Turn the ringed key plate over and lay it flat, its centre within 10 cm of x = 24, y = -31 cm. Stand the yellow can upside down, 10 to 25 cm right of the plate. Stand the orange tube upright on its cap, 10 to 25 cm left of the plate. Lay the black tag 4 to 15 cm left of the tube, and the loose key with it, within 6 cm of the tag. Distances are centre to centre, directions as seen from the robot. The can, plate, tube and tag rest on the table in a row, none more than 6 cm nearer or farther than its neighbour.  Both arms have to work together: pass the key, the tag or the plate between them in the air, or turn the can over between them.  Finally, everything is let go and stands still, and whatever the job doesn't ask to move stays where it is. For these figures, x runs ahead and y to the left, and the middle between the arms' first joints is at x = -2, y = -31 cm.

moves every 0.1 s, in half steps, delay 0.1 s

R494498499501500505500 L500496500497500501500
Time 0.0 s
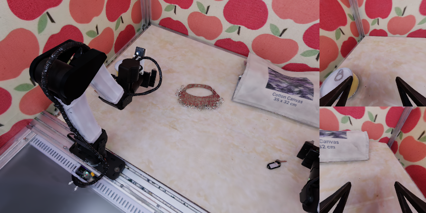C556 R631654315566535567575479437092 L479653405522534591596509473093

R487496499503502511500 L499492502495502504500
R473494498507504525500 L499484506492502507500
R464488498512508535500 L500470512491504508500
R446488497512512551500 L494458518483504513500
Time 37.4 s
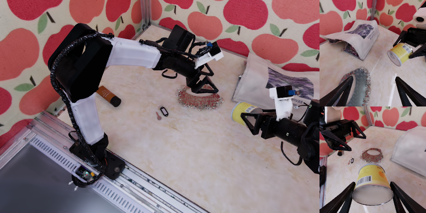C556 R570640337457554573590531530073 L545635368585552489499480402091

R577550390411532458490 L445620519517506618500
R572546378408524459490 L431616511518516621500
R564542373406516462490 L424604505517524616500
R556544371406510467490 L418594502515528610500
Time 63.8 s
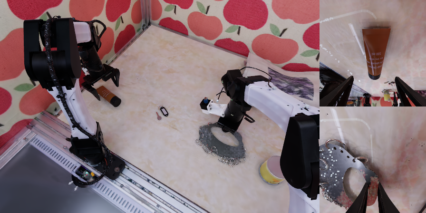C556 R558671342502600501555498583020 L445661376520596481567501574089

R502504497498494499490 L499528509
R502504497497494501490 L499526509
R502504497497494501490 L498528511
R502504497498494499490 L500528512
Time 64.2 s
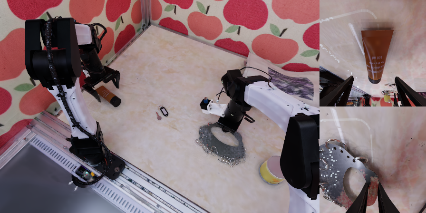C556 R558671342502600501555498583020 L445664375520596481567501574089

R502504497498494499490 L499526509
R502504497500494500490 L499528509
R502504497500494500490 L499528509
R502504497498494499490 L499526509
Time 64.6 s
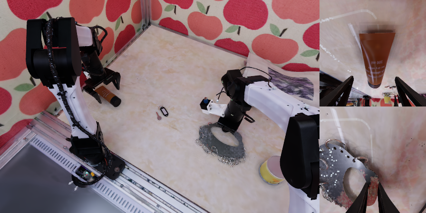C556 R558671342502600501555498583020 L445666376520596481567501574089

R502504497498494499490 L499528509
R502504497498494499490 L500528512
R502504497497494501490 L501528510
R502504497499494502490 L499528509
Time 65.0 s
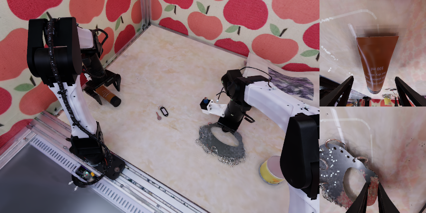C556 R558671342502600501555498583020 L445669376520596481567501574089

R502504497500494500490 L499526509
R502504497498494499490 L499526509
R502504497 L499526509
R502504497 L500528507
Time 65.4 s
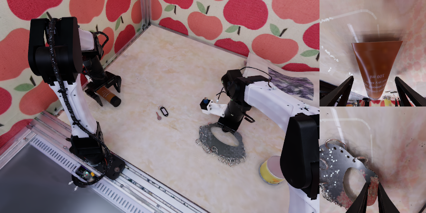C556 R558671342502600501555498584020 L445671376520596481567501575089

R502504497 L500528507
R502504497 L499528509
R502504497 L499532509
R502504497 L500534507
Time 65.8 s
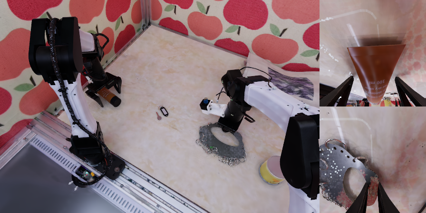C556 R558671342501600501554498584020 L445673376521596481567500575089

R501504498 L500500500500500500500
R502504497
R501502498 L500500500
R499504497
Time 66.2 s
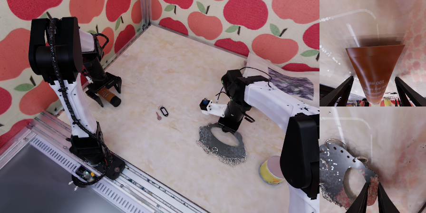C556 R558671342501600501553498585020 L445673376521596482567500575089

R499502497
R501502498499500502518 L500496500500500500460
R501502498499500502518 L500492500500500500460
R501502498500500500516 L500492500500500500460
L501492503500500500460
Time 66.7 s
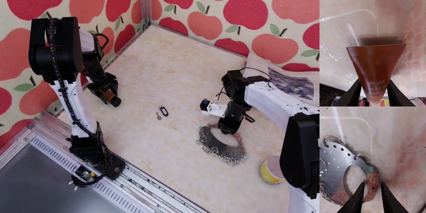C556 R558672341502600500552499585036 L445673376521596481567500575046

R497498498 L500492504502500501460
R498498496 L500492504502500501460
R496490495 L499494506503500499460
R496484495 L499494506503500499460
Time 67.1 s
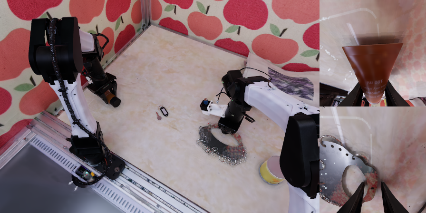C556 R558672342502600501552498586036 L445672375521596480567500575040

R498468496499504502500 L501486505
R499454497 L503478506
R508432502504512505500 L512466507508504498490
R519418504506520506500 L520454509514508496490
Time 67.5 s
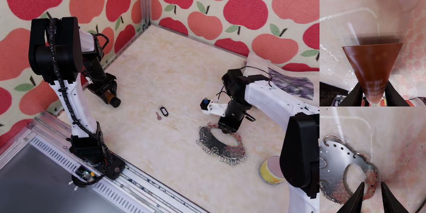C556 R558670342502600501552498585036 L445672375522596480567501575040

R535406504510534510500 L538444515527516490490
R544390507515544513500 L553444512535526483490
R555382509520556518500 L574454508547540474490
R560382512525564521500 L586464508559552469490
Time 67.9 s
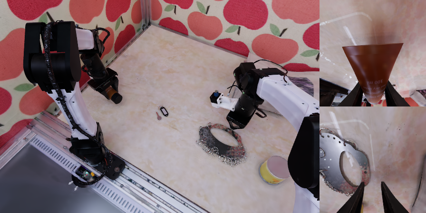C556 R566663343501600502564498577036 L449665375524597489571490570040

R561390510524566523500 L598472515571564465490
R560396509525568524500 L605472526585572461490
R547406506524560523500 L611470532590578460490
R537410508523552520500 L615464534593582459490
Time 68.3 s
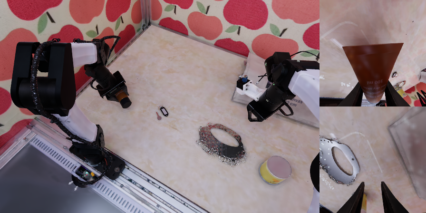C556 R579652344496599511585497553036 L462663370537593506583464542040

R520420509521540516500 L619458534596586458490
R511430509519532515500 L622452533598588457490
R498440508516520512500 L624446525599592456490
R492446507515512511500 L627440520600592454490
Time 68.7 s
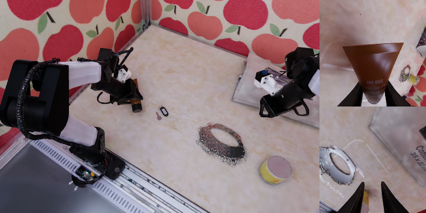C556 R586647344494599516593499536036 L477663368557581516582443495040

R487448506514508508500 L627434511602594450490
R489448507514506508500 L628428502603594449490
R489448507515506506500 L625426491601594445490
R489448507515506506500 L624426481600594442490
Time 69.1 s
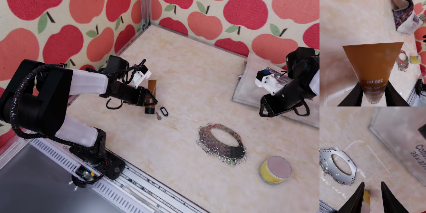C556 R586647344493598516594501534036 L492660364577563512558440444040

R490450506515506506500 L617424473600594438490
R490450506515506506500 L611424463601592436490
R490450506515504506500 L598430462597584436490
R490452506513504505500 L586436459591578434490
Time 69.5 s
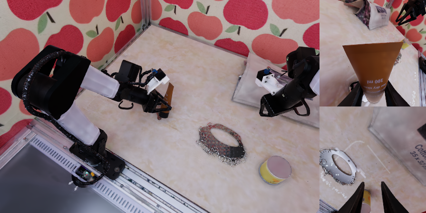C556 R586647344493598517594501534036 L507657358590544494516456412040

R490452506513504505500 L567452464579564439490
R490452506513504505500 L555462469569554445490
R490452506513504505500 L539468481557540452490
R490452506513504505500 L529474486546530460490
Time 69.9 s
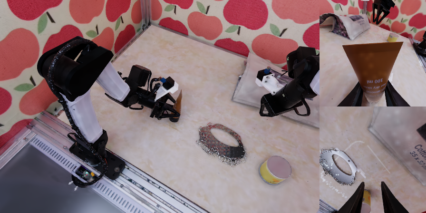C556 R586647344493598517594501533036 L516658352593531478485478404040

R490452506513504505500 L520476493538522466490
R492456507513504505500 L516478493532518472490
R494468506510504503500 L513472494527516477490
R495488504 L513470494525514477490
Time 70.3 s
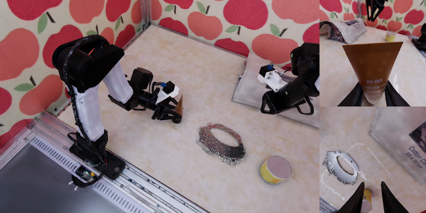C556 R585641345492597522595501532036 L517659352593526476478487403040

L513470494521514480490
R497506501 L511470493520514481490
R497504501 L511472493520514481490
R497506501 L511472493519512483490
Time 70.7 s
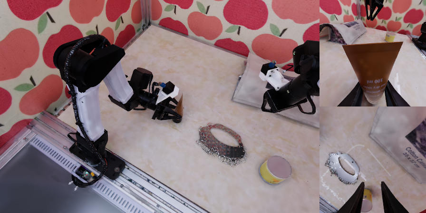C556 R585640345492597523595500531036 L518659352594525475477490403040

R497506501 L511472493517512482490
R497506501 L510472494517512482490
R497506501 L510472494517512482490
R497506501 L510472494517512482490
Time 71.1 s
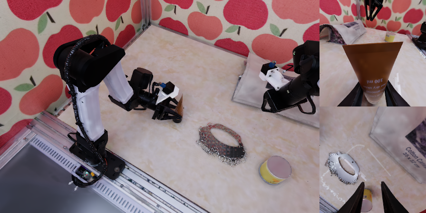C556 R585640345492597523595501531036 L518659352594525475477490403040

R499504502 L510472494517512482490
R499506502 L510472494517512482490
R499504502 L510474494517512482490
R499504502 L510474494516512484490
R499504502 L509476496515510486490
R500504500 L509478496515510486490
R499504502 L508478498515508486490
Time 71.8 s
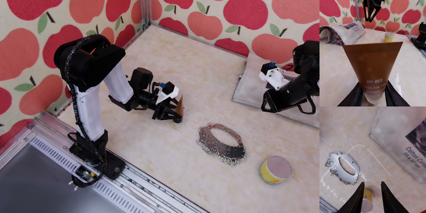C556 R585640345492597523595501531036 L518658351594524474476491403040

R502504501 L508478498515508486490
R500504500 L508478498514508487490
R500504500 L508480498514508487490
R499504502 L508480498513508489490
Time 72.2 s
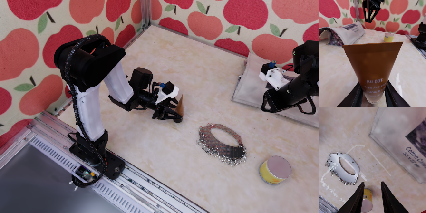C556 R585640345492597523595501531036 L518658351594523474475492403040

R500504500 L508480498513508489490
R502504501 L508480498513508489490
R502506501 L508480498513508489490
R499504502 L508480498513508489490
R499504502 L508484498517508487490
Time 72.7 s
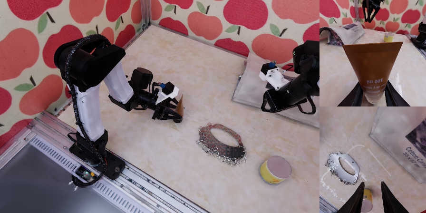C556 R585640345492597523595501531036 L518658351594524474475492404040

R499504502 L510490499520510486490
R500504500 L510492499520510486490
R502504501 L510496499518510485490
R502504501 L510494499519510483490
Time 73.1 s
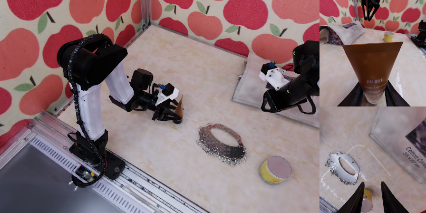C556 R585640345492597523595501531036 L518660351593524473474493404040

R500504500 L509488501519510483490
R499504502 L509492501517508487490
R499504502 L508498502515506490490
R500504500 L508498502515504490490
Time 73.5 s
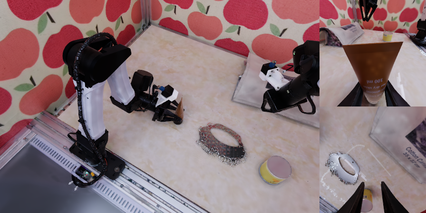C556 R585640345492597523595501531036 L518661350593522472472496404040

R502504501 L500500500500500500490
R500506500 L500500500500500500490
R499504502
R499504502
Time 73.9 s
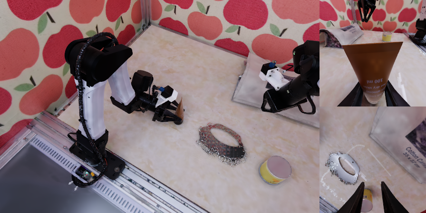C556 R585640345492597523595501531036 L518661350593521471471497404040

R502504501 L501500498500500500540
R502504501 L501500498500500500540
R500504500 L500500500500500500540
R499504502 L502498501503500499508
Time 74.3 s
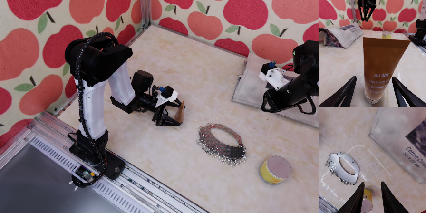C556 R585640345492597523595501531036 L518661350593521471471496404079

R499504502 L502496501
R500504500 L503494502506500497500
R502504501 L504494505506500497500
R502504501 L504492505507500495500
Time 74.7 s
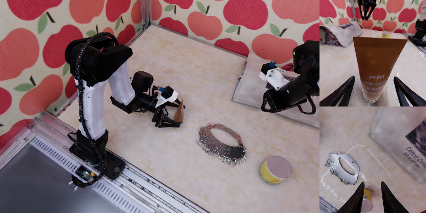C556 R585640345492597523595501531036 L518662350593522470471494405084

R500506500 L504492505507500495500
R499504502 L504492505507500495500
R499504502 L499492506507500495500
R499504502 L495490509508500498500
R502504501 L486488513508500498500
R502506501 L478484515509502501500
R502504501 L466478522510500499500
R499504502 L460474521509502501500
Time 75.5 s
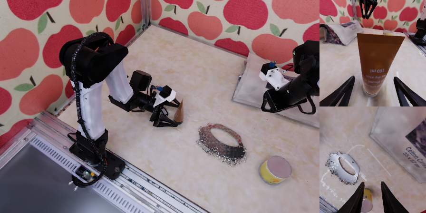C556 R585640345492597523595501531036 L515662351593524472472494404084

R499504502 L450470527507496500500
R499504502 L442468533505490499500
R502504501 L432464551506476497500
R502504501 L427462567505466496500
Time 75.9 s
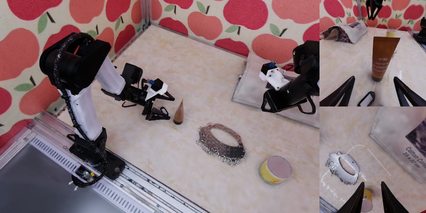C556 R585640345492597523595501531036 L507658357594527480480496402084

R500504500 L420458583507456492500
R499504502 L414458594507448492500
R499504502 L419462585503450490500
R500504500 L427460578506454490500
